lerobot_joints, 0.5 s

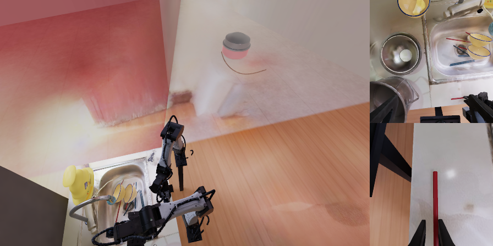R joints 59 95 38 -3 -21 -30, 129 92 164, -6 58 -81, 100 7 -2, 17. L joints 12 78 98 -84 7 11, 278 267 456, 44 -3 -90, -3 -100 2, 94. Camera 69 383 1334, -11 -60 -79, -98 18 0
{"right_j1.pos": 58.5, "right_j2.pos": 94.9, "right_j3.pos": 38.1, "right_j4.pos": -3.3, "right_j5.pos": -20.6, "right_j6.pos": -30.0, "right_grip.pos": 18, "left_j1.pos": 11.8, "left_j2.pos": 78.0, "left_j3.pos": 97.8, "left_j4.pos": -84.1, "left_j5.pos": 6.8, "left_j6.pos": 11.5, "left_grip.pos": 100}

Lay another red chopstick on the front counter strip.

{"right_j1.pos": 51.3, "right_j2.pos": 101.9, "right_j3.pos": 64.9, "right_j4.pos": -25.8, "right_j5.pos": -16.4, "right_j6.pos": -30.2, "right_grip.pos": 29, "left_j1.pos": 11.8, "left_j2.pos": 78.0, "left_j3.pos": 97.8, "left_j4.pos": -84.1, "left_j5.pos": 6.8, "left_j6.pos": 11.5, "left_grip.pos": 100}
